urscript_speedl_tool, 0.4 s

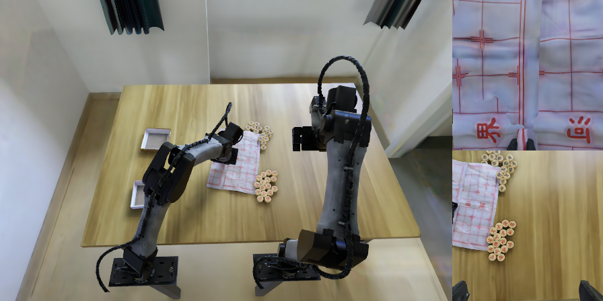R 258 611 446, 2 88 48, 100 -2 0, 93. L 14 916 582, 8 92 39, 98 -1 -20, 8. Camera 932, 1 83 56, 100 -2 0

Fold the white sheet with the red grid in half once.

speedl(in_tool([0.000, 0.000, 0.000, 0.00, 0.00, 0.00]), a=5) # right
rq_move(0) # right
speedl(in_tool([0.037, -0.026, -0.069, -0.01, 0.01, 0.01]), a=5) # left
rq_move(255) # left
